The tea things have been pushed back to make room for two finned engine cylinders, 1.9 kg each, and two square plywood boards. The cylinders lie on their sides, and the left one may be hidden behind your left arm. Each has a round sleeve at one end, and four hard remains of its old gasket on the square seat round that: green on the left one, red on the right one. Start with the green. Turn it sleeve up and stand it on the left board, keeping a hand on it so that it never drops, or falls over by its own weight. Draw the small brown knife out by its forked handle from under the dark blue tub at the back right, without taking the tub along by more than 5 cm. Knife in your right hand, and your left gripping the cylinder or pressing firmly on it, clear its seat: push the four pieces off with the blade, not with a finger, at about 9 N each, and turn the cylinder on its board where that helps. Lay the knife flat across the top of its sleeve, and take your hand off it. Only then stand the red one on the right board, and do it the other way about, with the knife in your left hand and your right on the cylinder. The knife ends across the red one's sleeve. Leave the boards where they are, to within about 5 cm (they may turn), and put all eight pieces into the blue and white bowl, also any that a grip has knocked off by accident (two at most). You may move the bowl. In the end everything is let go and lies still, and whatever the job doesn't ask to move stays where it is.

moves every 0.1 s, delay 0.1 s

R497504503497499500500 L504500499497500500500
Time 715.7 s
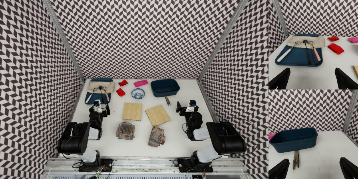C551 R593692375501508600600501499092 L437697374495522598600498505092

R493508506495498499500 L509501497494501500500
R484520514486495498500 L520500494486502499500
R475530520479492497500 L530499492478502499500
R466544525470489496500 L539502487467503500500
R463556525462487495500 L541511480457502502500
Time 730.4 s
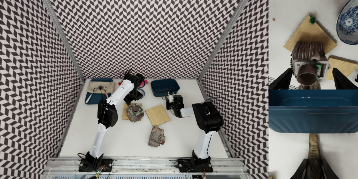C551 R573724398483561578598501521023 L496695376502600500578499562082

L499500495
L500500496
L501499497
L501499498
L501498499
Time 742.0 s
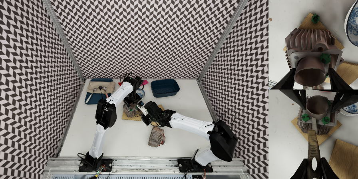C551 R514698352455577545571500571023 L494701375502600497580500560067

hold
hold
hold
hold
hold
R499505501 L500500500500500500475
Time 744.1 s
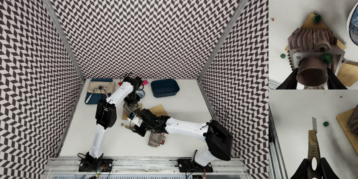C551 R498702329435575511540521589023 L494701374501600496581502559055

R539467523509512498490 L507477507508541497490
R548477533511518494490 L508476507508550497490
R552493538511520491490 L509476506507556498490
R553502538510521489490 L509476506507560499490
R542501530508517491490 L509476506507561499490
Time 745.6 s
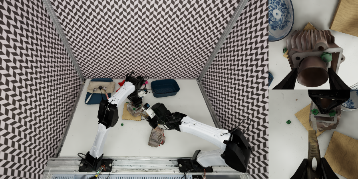C551 R522693345452577542567501574023 L499701376502600498558498418072

L494497497499504502500
L495497497499502502500
L494497497499502502500
L493490496499501502500
L492482496498500502500
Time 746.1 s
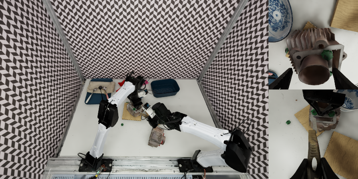C551 R522693345452577543567500574023 L498701376500600499553499415082

L493478497499489501500
L494480498499479501500
L493491495497460501500
L494497496497445501500
L495501497497435501500
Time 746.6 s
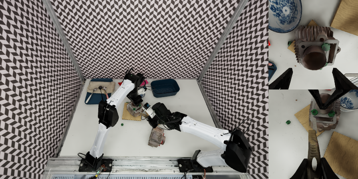C551 R522693345452577543567500574023 L498693375500600499568499427082

L497501499498429500500
L498502501499426500500
L499503501499424500500
L499504501499425500500
L499505501499426500500
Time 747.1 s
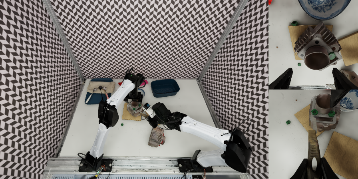C551 R522693345452577543567500574023 L497694375500600497600499499082

L499505501499439500500
L499505501499452500500
L499505501499469500500
L499505501499480500500
L499505501499488500500
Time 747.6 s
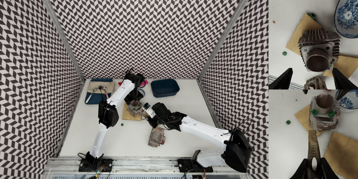C551 R522693345452577543567500574023 L497694375501600498584500554082

L499505501499492500500
L499505501499495500500
L499505500499496500500
L499505500499497500500
L498504500
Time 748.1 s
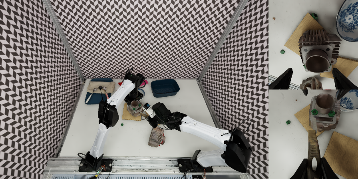C551 R522693345452577543567500574023 L497694375502600498580500560082

L499502501
hold
hold
hold
hold
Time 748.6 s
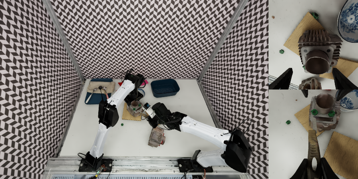C551 R522693345452577543567500574023 L497695375502600498579500561082

hold
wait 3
R500502508 L504500503
R500505516499499500490 L509502506500499500500
R499508526 L509508506
R495509531499497500490 L506513502
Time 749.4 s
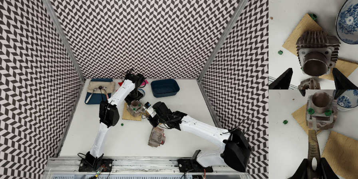C551 R525695348454578543569500573023 L498696377502600498579500562082

R489506524501496501490 L503514497499499500483
R486504516503495503490 L504513499501500500483
R486500508503496503490 L505502501503500498491
R488498505502496503490 L504497501503500499500
R491498503502497502490 L504496501
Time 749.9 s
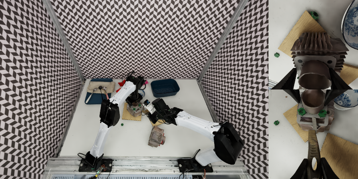C551 R524699354455579541568500573023 L498702377501600495578502562066

R492499503501498502490 L504496501
R492499503501498502490 L503496501
R492499503 L504496501
R493499502 L503496501
R495497502 L502496501
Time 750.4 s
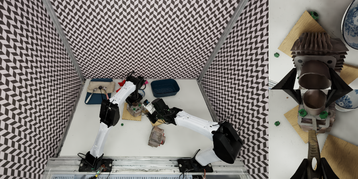C551 R523699355454579541567500574023 L498702377501600495578502563066

R496496502 L501496501
R497496502 L501497501
R498498501 L501497501
L501497501
L501497501
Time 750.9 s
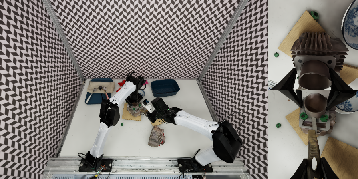C551 R522698355453578541566501575023 L498702376501600495578502563066

L501497501
L501497501
L501497500
L500497500
L499497499
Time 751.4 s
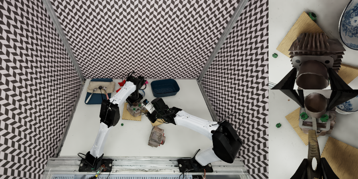C551 R522698355453578541566501575023 L498702377501600497578501563066

L499497499
L499497499
L499497499
L499498499
L499497499
L499498499
L499498499
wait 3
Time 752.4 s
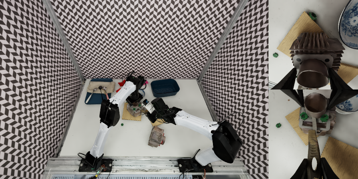C551 R522698355453578541566501575023 L498702377501600497578501563066

hold
hold
R499506500500501500490 L500501500500500500476
R497513500500503500490 L500500500500500500476
R496516496499502499490 L499501499500500500488
R495518491497500499490 L499501499500500500488
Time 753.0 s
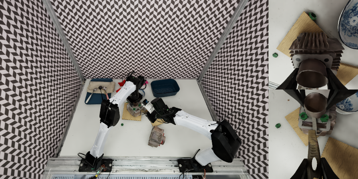C551 R522700356453578541566501575023 L498702377502600497578500563055

R491513485496497500490 L499501499500500500488
R487511482495495501490
R479509471493490503490
R470508459490483505490
R460505442486473509490
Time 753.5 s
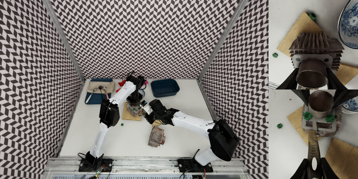C551 R519701354452578541566501575023 L498702377502600498578500563055

R449502425482463513490
R450501422482462514490
R472498446487474510490
R493493472493487506490 L501494502502502499490
R504491485496495502490 L502487503503505498490
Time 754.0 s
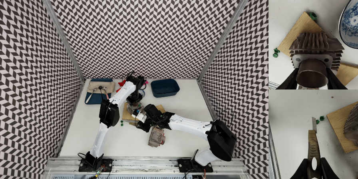C551 R503701335434574511538520590023 L498702377502600497578500562055

R519482496500503499490 L502482504505516497490
R529472502503508497490 L502477505506526497490
R541472516508515495490 L501477505507541497490
R549481529511522493490 L501476504506551497490
R551493535511525490490 L501477503506558497490
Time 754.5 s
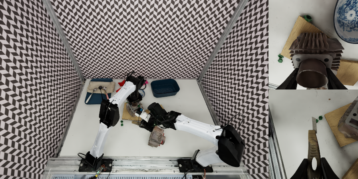C551 R509695334435575514540519590023 L498701377500600498587501549055

R552503534509526489490 L501477501506561497490
R543506525507521490490 L501477500505563497490
R535504518505516492490 L502477498505564498490
R523501509504511495490 L502477498504564499490
R515500504502507498490 L501478497504564499490
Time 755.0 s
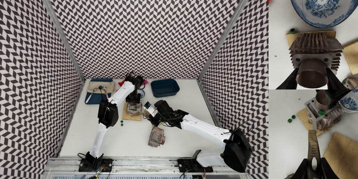C551 R524693347449577538563503578023 L497701378499600500597501478055

R511500501501505499490 L501481497502562499490
R509500499500504499490 L501485496501559500490
R509500499500504499490 L500491495499546500490
R509500499500503500490 L499497494498535501490
R507500499 L499497494498522500529
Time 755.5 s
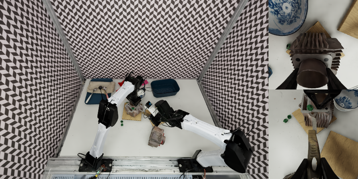C551 R526693347452578541565501576023 L497701378499600500566501425055

R505500499 L498496493497515500529
L499497494497509500519
L501499497498505499500
L503501499499503499500
L503501501
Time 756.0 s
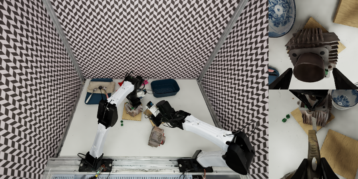C551 R527693347452577542567501574023 L496700376497600499554500416082

L505493501
L505485501499501499500
L506482501499490499500
L505491498497480500500
L502508493493461501500
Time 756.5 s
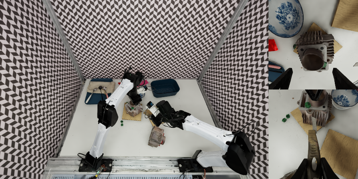C551 R528693347452577542567501574023 L497691378501600504556503417082

L501517492491447501500
L502518494493436500500
L504516498495430499500
L505516499496427499500
L505517499496425500500
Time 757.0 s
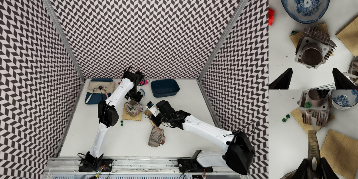C551 R528693347452577542567501574023 L496690377501600500594499466082

L504518500495426500500
L504519500495428501500
L504519500496441501500
L504518501496453501500
L503517500497469502500
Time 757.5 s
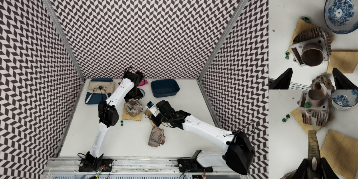C551 R528693347452577542567501574023 L497691377503600500590497543082

L503517500497481502500
L503517500497490502500
L502517500497494502500
L502517500497496502500
L502516500497497502500
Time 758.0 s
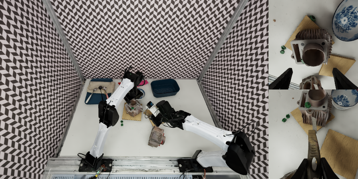C551 R528693347452577542567501574023 L496691377503600500580497560082

L502514500497498502500
L502511500498499502500
L501507500
hold
L499498501
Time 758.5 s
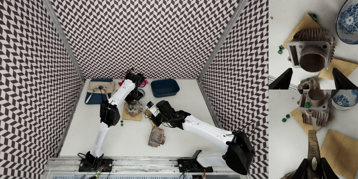C551 R528693347452577542567501574023 L497696377502600497579500562082

L499498501
L499498500
L499498500
L499498500
L499498500
L499498500
L499498500
L499498500
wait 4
